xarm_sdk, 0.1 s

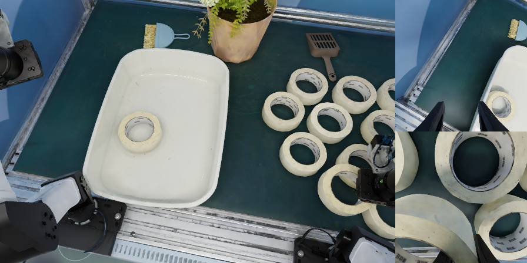R 154 -347 78, 17 -3 -98, 0 -100 3, 22. L 211 421 274, 54 24 -81, 50 -86 7, 42. Camera -117 -1 746, 47 9 -88, 19 -98 0
right.set_servo_cartesian([153.6, -346.8, 77.9, 178.4, -9.9, 0.3])
right.set_gripper_position(201)
left.set_servo_cartesian([210.5, 420.7, 274.3, 174.9, -35.8, 33.2])
left.set_gripper_position(381)

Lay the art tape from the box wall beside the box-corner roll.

right.set_servo_cartesian([132.7, -339.5, 67.1, 180.4, -4.4, -0.9])
right.set_gripper_position(0)
left.set_servo_cartesian([189.1, 419.6, 260.8, 179.4, -29.4, 29.7])
left.set_gripper_position(384)
